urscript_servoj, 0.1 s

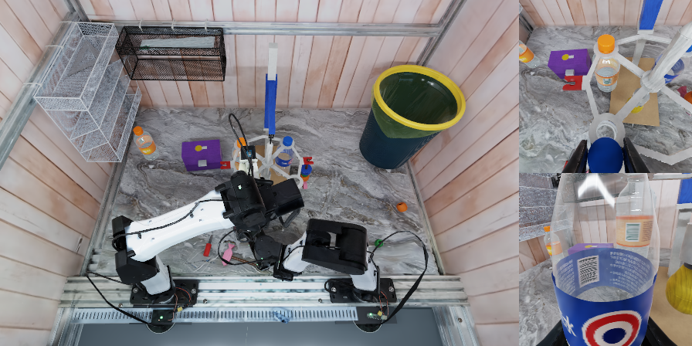R joints 76 115 37 78 53 6, 229 65 125, 92 39 0, 39 -92 -10, 51. L joints -71 97 107 -90 -48 -70, 218 48 301, 75 12 -65, 10 -99 -8, 29. Camera -130 20 947, 50 -1 -86, -1 -100 1
servoj([1.3332, 2.0141, 0.6424, 1.3641, 0.9209, 0.1081]) # right
rq_move(111) # right
servoj([-1.2336, 1.6854, 1.8722, -1.5713, -0.8460, -1.2171]) # left
rq_move(174) # left

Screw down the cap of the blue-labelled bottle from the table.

servoj([1.3244, 2.0185, 0.6221, 1.3748, 0.9044, 0.0983]) # right
rq_move(223) # right
servoj([-1.2336, 1.6867, 1.8713, -1.5591, -0.8397, -1.2146]) # left
rq_move(195) # left
